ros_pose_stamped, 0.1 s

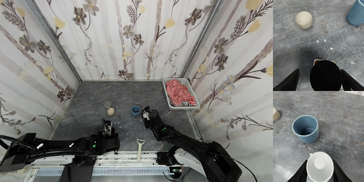R 262 -144 83, 69 32 -65, 43 -90 1, 45. L 147 119 80, 66 -6 -75, -11 -99 -2, 83. Camera -58 -59 804, 63 -1 -77, -1 -100 1
right_pose: {position: {x: 0.2617, y: -0.1440, z: 0.0829}, orientation: {x: -0.886, y: -0.203, z: -0.408, w: 0.088}}
right_gripper: {position: 0.0450}
left_pose: {position: {x: 0.1471, y: 0.1187, z: 0.0802}, orientation: {x: 0.933, y: -0.056, z: 0.354, w: 0.012}}
left_gripper: {position: 0.0828}

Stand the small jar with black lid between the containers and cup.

right_pose: {position: {x: 0.3251, y: -0.1689, z: 0.0836}, orientation: {x: -0.881, y: -0.184, z: -0.428, w: 0.085}}
right_gripper: {position: 0.0000}
left_pose: {position: {x: 0.1546, y: 0.1054, z: 0.0696}, orientation: {x: 0.936, y: -0.067, z: 0.343, w: 0.033}}
left_gripper: {position: 0.0777}
